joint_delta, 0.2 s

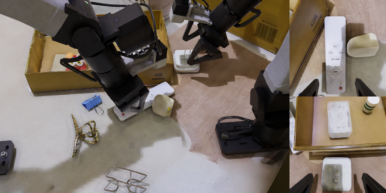R joints 3 86 44 -41 -36 -81, 240 -191 56, 5 60 -80, 100 -7 1, 84. L joints -76 97 58 -31 -3 -13, 103 -37 46, 14 -30 -94, -88 -47 2, 62. Camera -328 -29 566, 64 -6 -77, -9 -100 -1

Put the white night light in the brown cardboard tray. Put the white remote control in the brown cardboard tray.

R499494499483497498501 L491500492523484503499
